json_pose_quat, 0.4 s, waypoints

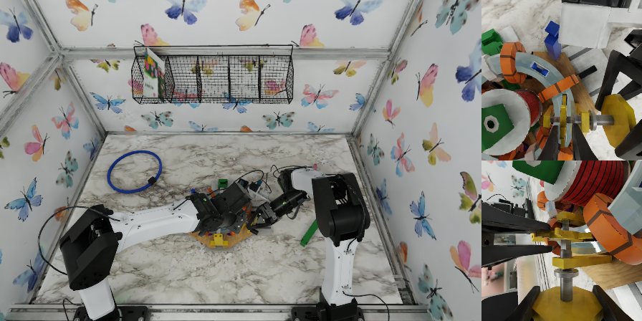R 259 -99 81, -37 80 -47, 47 -27 -84, 56. L 278 -43 107, 45 -26 -85, -50 -87 1, 15. Camera -122 -60 883, 63 0 -78, 0 -100 0
{"right": {"position": [0.259, -0.099, 0.081], "rotation": [0.515, -0.797, -0.314, 0.029], "gripper": 0.056}, "left": {"position": [0.278, -0.043, 0.107], "rotation": [0.073, 0.931, -0.246, 0.259], "gripper": 0.015}}

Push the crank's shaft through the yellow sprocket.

{"right": {"position": [0.259, -0.101, 0.081], "rotation": [0.515, -0.798, -0.311, 0.033], "gripper": 0.015}, "left": {"position": [0.276, -0.039, 0.099], "rotation": [0.065, 0.933, -0.243, 0.255]}}
